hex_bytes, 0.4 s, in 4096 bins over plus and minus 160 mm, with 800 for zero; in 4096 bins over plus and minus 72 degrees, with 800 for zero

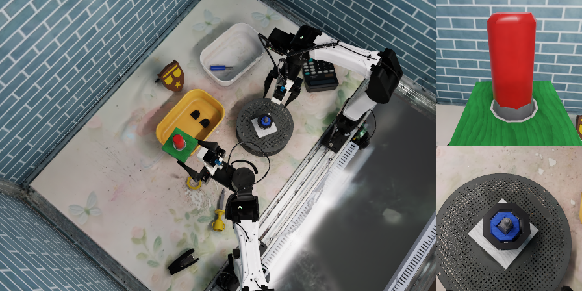R 189 1240 505, -32 77 -55, -90 -7 43, 70. L -78 1090 288, -84 -2 54, 54 -3 84, 72. Camera 1417, 0 96 27, 100 0 0

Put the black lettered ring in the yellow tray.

7F182A8178288008243FA8047F38038048017FFAB5
